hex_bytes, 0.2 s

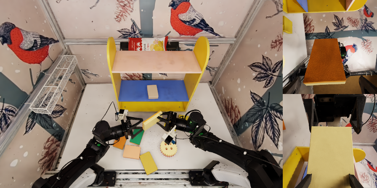R 80 633 358, -96 1 29, -1 -100 0, 56. L -8 626 318, 95 -3 30, -2 -100 -3, 94. Camera 898, -1 77 64, 100 1 0

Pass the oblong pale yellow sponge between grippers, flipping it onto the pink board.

7FA8018027FF7FB7FBD6B7DD7B48F882A7D27D6000
